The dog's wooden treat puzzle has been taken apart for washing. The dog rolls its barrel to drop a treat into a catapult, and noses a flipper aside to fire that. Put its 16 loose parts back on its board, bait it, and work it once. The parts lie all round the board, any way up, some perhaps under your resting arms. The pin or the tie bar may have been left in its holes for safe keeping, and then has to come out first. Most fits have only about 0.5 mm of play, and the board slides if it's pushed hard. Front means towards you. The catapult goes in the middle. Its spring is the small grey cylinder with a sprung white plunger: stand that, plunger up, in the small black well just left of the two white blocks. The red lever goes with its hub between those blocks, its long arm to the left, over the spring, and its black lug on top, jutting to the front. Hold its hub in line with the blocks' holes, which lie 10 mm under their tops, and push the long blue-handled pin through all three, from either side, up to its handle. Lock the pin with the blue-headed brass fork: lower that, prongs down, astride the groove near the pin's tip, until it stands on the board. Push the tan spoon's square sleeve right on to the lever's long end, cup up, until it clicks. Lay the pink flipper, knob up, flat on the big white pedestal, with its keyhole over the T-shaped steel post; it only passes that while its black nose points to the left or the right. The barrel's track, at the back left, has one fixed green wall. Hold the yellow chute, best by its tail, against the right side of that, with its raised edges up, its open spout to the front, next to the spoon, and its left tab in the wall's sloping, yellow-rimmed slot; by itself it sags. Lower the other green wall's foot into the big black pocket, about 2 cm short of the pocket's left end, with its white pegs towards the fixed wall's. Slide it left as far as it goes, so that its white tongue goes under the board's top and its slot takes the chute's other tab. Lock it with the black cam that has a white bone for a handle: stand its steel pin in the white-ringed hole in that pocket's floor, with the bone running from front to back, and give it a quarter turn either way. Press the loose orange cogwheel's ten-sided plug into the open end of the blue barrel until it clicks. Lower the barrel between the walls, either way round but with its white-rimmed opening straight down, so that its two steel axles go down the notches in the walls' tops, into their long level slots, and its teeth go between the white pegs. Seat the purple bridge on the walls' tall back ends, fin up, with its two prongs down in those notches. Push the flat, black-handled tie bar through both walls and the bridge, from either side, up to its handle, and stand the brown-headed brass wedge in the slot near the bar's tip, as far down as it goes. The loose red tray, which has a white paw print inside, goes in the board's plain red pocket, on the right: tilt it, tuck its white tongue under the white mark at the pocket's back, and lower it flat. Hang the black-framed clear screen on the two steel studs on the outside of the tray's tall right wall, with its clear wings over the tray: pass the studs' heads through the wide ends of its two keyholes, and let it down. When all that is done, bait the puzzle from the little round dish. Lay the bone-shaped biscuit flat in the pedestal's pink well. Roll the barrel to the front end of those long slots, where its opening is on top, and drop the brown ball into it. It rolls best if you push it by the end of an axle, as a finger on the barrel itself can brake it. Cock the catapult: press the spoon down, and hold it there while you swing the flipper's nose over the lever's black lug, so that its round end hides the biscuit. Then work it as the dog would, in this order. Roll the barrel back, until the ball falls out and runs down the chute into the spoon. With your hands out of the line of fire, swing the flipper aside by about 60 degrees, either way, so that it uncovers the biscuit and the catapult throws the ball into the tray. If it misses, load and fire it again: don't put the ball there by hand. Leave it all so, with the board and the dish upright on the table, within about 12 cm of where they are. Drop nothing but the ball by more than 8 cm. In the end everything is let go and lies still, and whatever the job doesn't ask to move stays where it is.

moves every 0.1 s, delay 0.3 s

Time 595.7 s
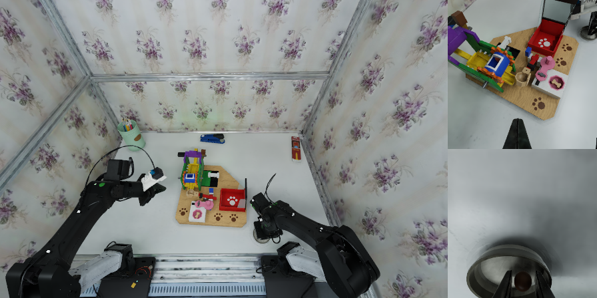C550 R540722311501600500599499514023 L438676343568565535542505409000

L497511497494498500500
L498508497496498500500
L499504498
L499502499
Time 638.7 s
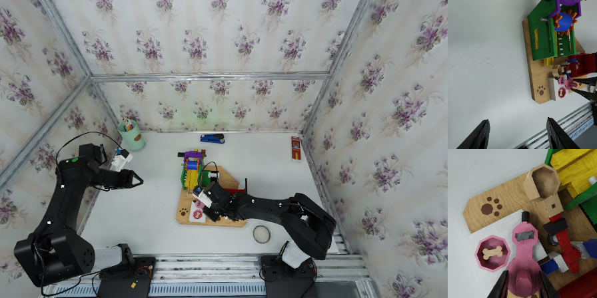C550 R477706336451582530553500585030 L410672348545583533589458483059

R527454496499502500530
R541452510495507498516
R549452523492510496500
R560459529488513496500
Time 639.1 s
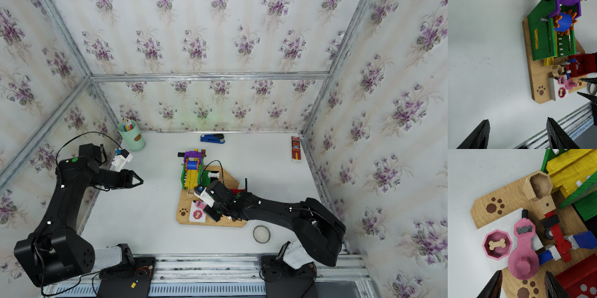C550 R482697335450581532554500584059 L410672348545583533589458483059

R567467526485514496500
R568477516483513498500
R564480509483512500500
R562484502483512504500
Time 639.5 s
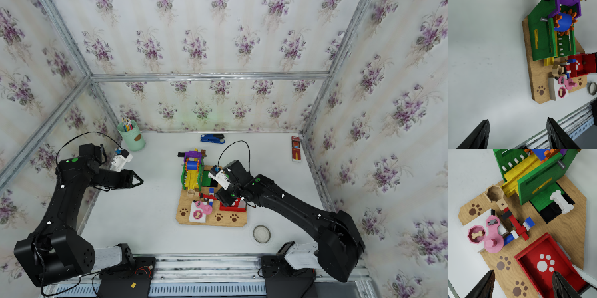C550 R501681347457583535569504572059 L410672348545583533589458483059

R561484501484513506500
R560487498485514509500
R557488496486514511500
R553493493488515514500
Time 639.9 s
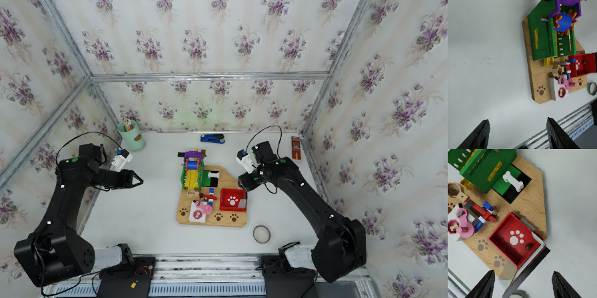C550 R525675353464588531583515554059 L410672348545583533589458483059

R551497492489515515500
R546499489492515517500
R543498489494515518500
R523497492497508514500
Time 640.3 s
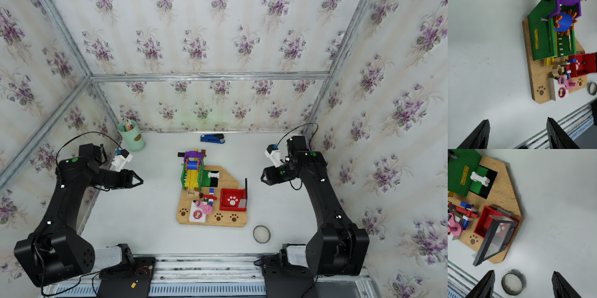C550 R548673352463587531591528531059 L410672348545583533589458483059

R504498495498501510500
R491498499499496507500
R491498500499496506500
R492498501499497505500
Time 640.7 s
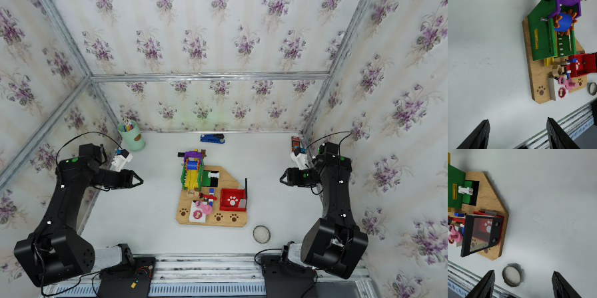C550 R561673349459585534591539514059 L410672348545583533589458483060

R493498502499498504500
R494498502500498504500
R494498502500498504500
R494498502500498504500
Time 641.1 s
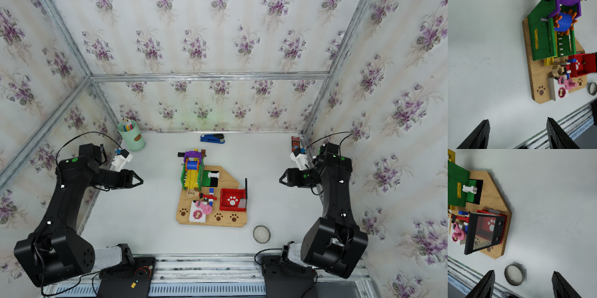C550 R560673349457584534590540515059 L410672348545583533589458483060

R494498502500498504500
R494498502500498504500
R495499502499498503500
R497499502
R498498502
R499497501
R500498501
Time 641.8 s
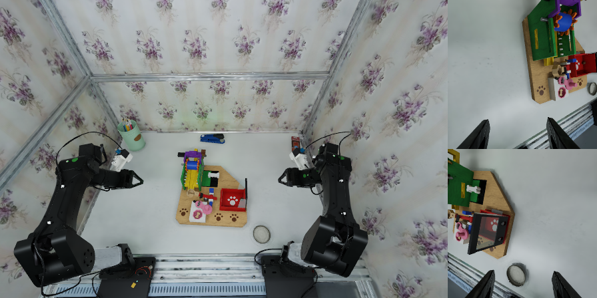C550 R559673349455583533589543516059 L410672348545583533589458483060

hold
hold
hold
hold
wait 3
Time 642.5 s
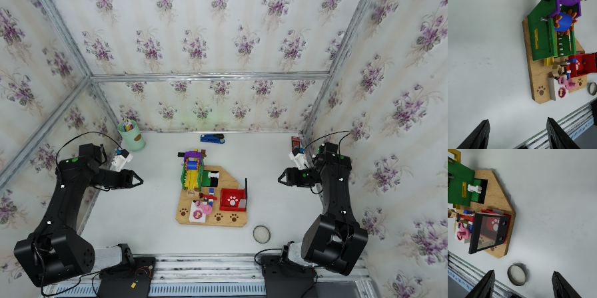C550 R559672350454583533589543516059 L410672348545583533589458483060

hold
hold
hold
hold
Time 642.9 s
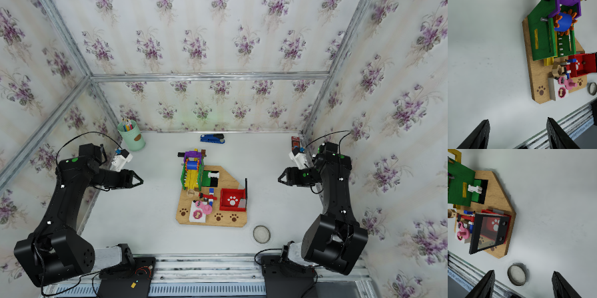C550 R559672350454583533589543516059 L410672348545583533589458483060

hold
hold
hold
hold
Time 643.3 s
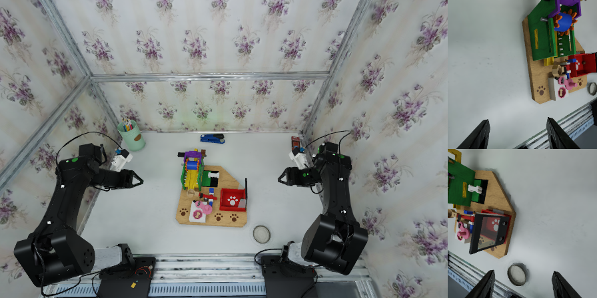C550 R559672350454583533589543516059 L410672348545583533589458483060

hold
hold
hold
hold
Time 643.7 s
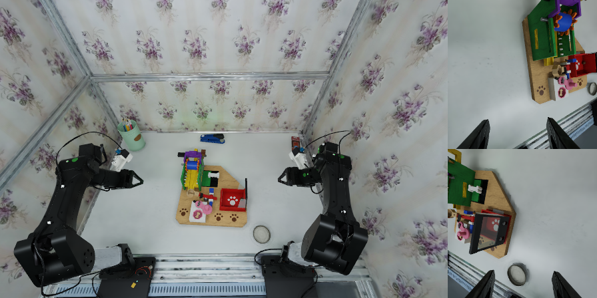C550 R559672350454583533589543516059 L410672348545583533589458483060

done
